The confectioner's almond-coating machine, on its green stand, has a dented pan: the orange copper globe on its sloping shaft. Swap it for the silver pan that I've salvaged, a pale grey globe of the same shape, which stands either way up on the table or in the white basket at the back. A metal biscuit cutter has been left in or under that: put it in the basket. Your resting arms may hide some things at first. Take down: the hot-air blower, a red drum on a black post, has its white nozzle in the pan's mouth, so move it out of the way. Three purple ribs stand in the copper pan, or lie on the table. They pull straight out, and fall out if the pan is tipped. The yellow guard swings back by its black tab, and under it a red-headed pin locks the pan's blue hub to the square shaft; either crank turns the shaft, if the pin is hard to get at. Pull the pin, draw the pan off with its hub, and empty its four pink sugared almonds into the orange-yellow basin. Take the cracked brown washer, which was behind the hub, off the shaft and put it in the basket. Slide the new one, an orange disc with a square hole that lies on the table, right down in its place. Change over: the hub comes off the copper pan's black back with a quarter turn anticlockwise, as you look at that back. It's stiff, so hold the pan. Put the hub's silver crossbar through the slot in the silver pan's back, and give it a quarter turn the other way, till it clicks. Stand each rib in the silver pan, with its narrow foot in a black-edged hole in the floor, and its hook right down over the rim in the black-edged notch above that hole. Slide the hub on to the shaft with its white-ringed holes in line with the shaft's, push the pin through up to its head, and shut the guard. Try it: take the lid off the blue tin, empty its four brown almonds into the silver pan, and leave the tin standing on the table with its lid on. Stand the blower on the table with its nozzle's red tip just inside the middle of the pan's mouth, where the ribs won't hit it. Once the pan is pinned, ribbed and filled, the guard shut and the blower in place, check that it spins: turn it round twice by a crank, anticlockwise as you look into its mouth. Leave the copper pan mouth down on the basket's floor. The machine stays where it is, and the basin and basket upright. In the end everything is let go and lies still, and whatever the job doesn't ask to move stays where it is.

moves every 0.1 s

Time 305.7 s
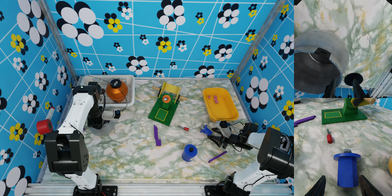C551 R592709355429546553561502579057 L444685350499600498516498401031

R489514508 L504523502
R488513509 L504515503
R487512510 L503507504503499498500
R492509508 L502501506503499499500
R497506505 L500500505
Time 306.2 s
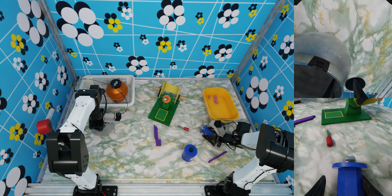C551 R587713359427544553560502580057 L444689351499600500515500401031

R504504505500503499500 L500500503
R507504506500503498500 L501500502
R506505504499502498500 L502500502
R504505502 L502500502
R503503502 L501500502501499499469
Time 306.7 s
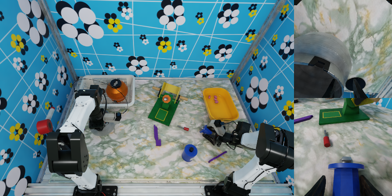C551 R587713360428544554560501580057 L444689351499600500515500401021

R503503502 L501500502501499499469
R503503502 L501500502501499499489
R503503502
R503503502
R503503502 L502500501
R502502502499501499460 L503485502502500499496
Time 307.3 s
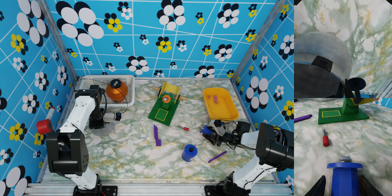C551 R588714360429545554561501579048 L444689351499600500516500401004

R502501501499501500460 L504470502503500499496
R501501500499501500462 L504467503503500499496
R500501500499501500465 L511461504504496495496
R500501500499501500465 L518460502502492492496
R501501500500501500465 L518467499501492492496
